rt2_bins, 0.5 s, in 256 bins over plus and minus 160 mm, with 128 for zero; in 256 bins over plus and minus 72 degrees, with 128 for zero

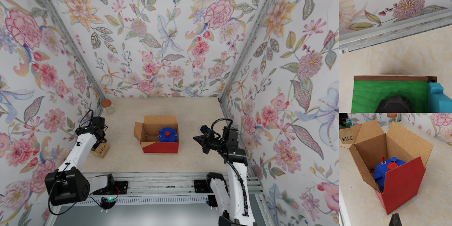R 193 -196 262, 51 76 -41, 83 -56 -1, 0. L 237 430 146, 17 58 -80, 96 -28 0, 22. Camera -121 -50 881, 63 -1 -78, -2 -100 0

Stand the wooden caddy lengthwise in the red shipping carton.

0 128 128 128 128 128 128 255 128 128 165 128 128 128 255
